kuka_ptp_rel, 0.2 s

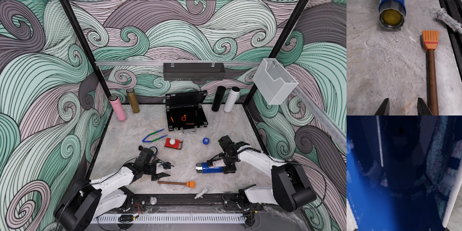R joints 20 78 37 -50 1 -74, 180 -246 33, 1 -2 -100, 100 3 1, 65. L joints -32 63 15 -4 40 44, 141 89 65, 7 -79 -61, -100 -2 -8, 32. Camera -131 56 876, 65 0 -76, 0 -100 -1

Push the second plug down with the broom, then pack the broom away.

R: GRIP(49.5)
L: PTP_REL {A1 1.73, A2 -2.24, A3 0.42, A4 -5.75, A5 -0.18, A6 3.71}
L: GRIP(32.2)
